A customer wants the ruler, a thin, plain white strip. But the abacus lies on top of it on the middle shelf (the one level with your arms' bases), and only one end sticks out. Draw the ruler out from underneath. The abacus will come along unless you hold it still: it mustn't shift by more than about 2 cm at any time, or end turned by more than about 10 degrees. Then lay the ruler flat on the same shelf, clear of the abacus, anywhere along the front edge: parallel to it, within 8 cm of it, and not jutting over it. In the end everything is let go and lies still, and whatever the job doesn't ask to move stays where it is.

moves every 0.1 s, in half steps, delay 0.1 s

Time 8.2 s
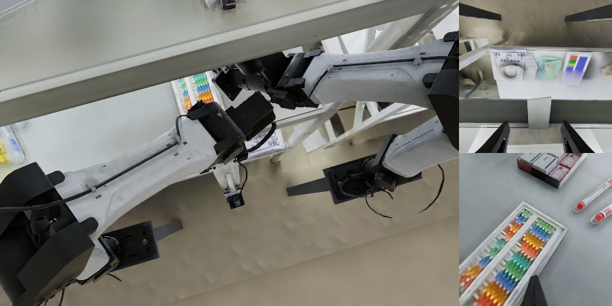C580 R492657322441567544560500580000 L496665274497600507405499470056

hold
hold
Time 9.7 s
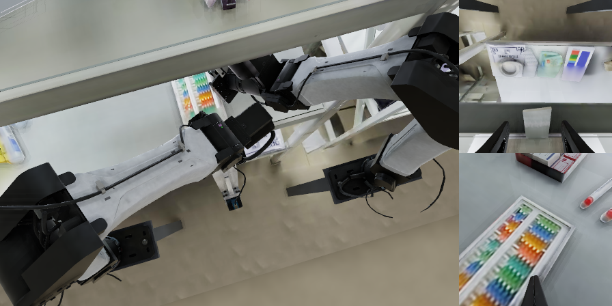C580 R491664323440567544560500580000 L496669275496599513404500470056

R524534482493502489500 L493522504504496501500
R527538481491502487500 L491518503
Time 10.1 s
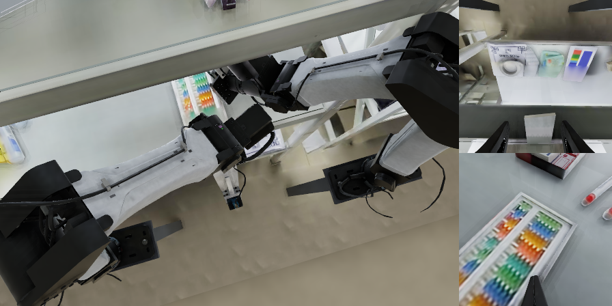C580 R491665323441567544560500580000 L496671275496599514404500470056

R539554476489502482500 L489510503
R539556476489502482500 L491510503
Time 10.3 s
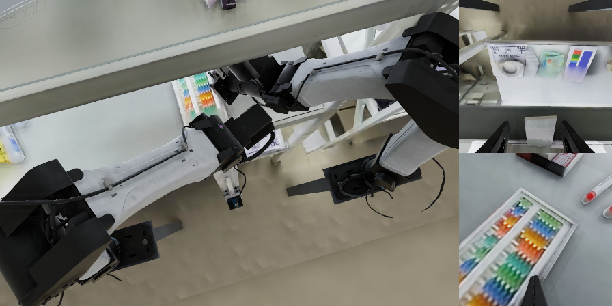C580 R491665323441568544560500580000 L496672275496599514404500470055

R541560475487502479500 L491508503504496501500
R544564474486502479500 L491508501
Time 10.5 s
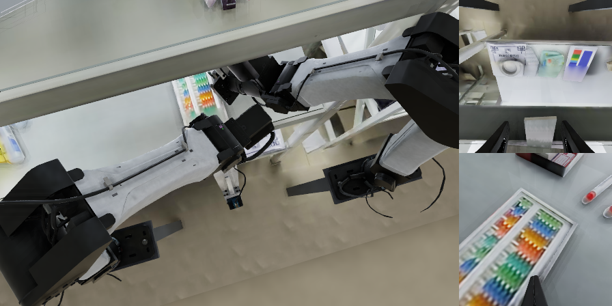C580 R491665323441568544560500580000 L496672275496599514405500470055

R546568472486502477500 L494506500
R546566472486502477500
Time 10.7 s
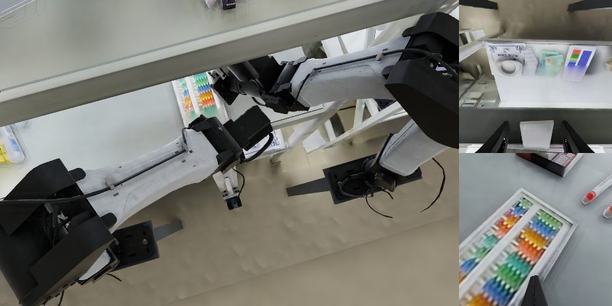C580 R491665323441568544560500580000 L495673275495599515405500469055

R546566472486502477500
R546566472486502477500
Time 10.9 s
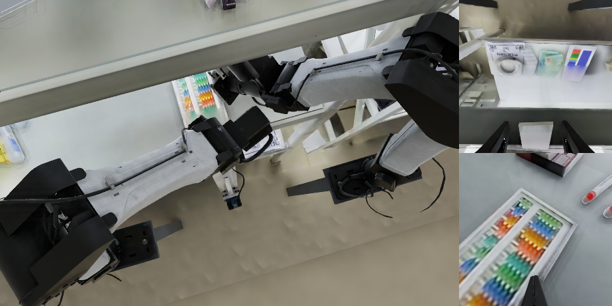C580 R491665323441568544560500580000 L495673275495599515405500469055

R546566472486502477500
R546566472486502477500
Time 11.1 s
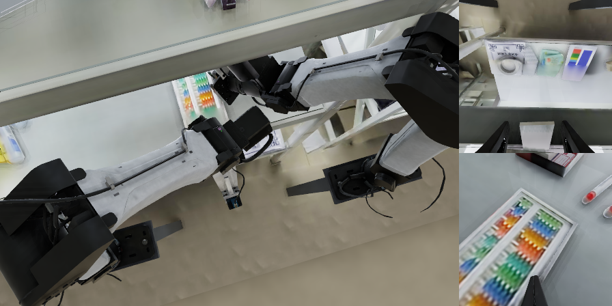C580 R491665323441567544560500580000 L495673276495599516405500469055

R546566472486502477500
R546566472486502477500
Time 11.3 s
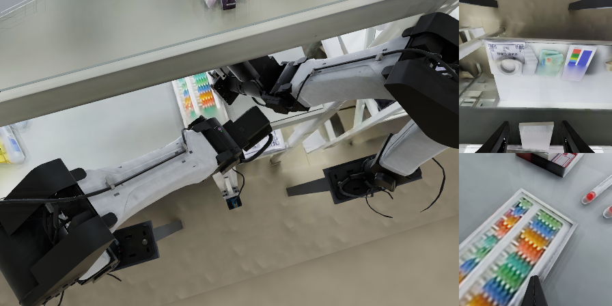C580 R491665323441567544560500580000 L495673275495599515405500469055

R546566472486502477500
R546566472484502476500
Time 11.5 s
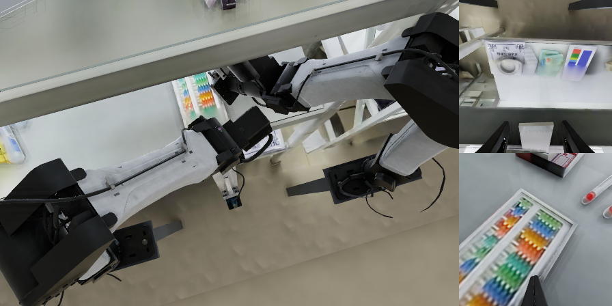C580 R491665323440567544560500580000 L495673275495599515405500469055

R546566472484502476500 L500498500500500500460
R546566472484502476500 L500498500500500500460
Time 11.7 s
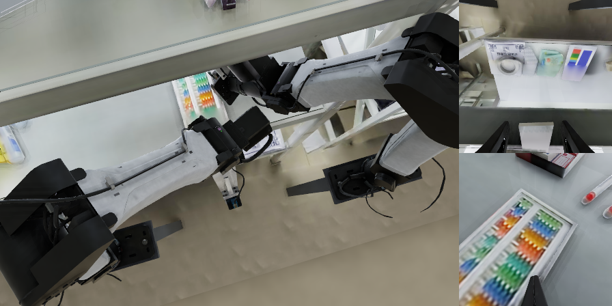C580 R491665323440567544560500580000 L495673275495599515405500469046

R546566472484502476500 L500498500500500500464
R546566472484502476500 L500498500500500500473
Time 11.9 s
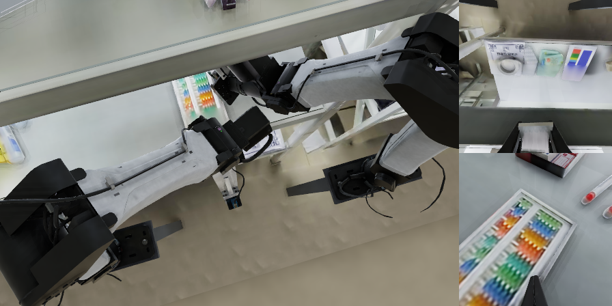C580 R491665323440567544560500580000 L495673275495599515405500469028

R546566472484502476500 L500498500500500500473
R546564472484502476500 L500498500500500500473
